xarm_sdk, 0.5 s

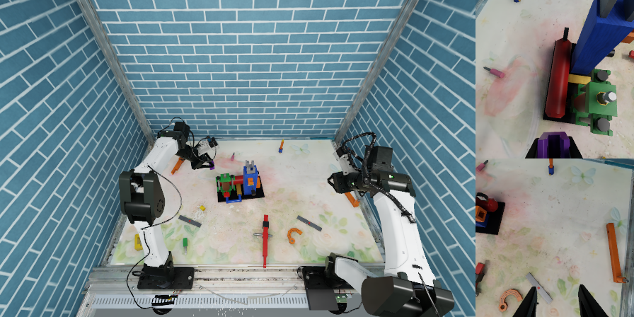R 275 -320 260, 59 14 -79, 24 -97 0, 37. L 418 158 184, 15 -66 -74, -96 -28 5, 24. Camera -123 35 861, 64 0 -77, 0 -100 -1
right.set_servo_cartesian([275.3, -319.7, 260.2, 179.9, -37.4, 13.9])
right.set_gripper_position(333)
left.set_servo_cartesian([417.8, 158.1, 184.0, 175.9, -42.1, -71.0])
left.set_gripper_position(214)

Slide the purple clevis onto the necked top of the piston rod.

right.set_servo_cartesian([275.1, -319.6, 260.3, 179.8, -37.3, 13.9])
left.set_servo_cartesian([350.8, 134.3, 215.1, 179.1, -44.5, -77.3])
left.set_gripper_position(0)
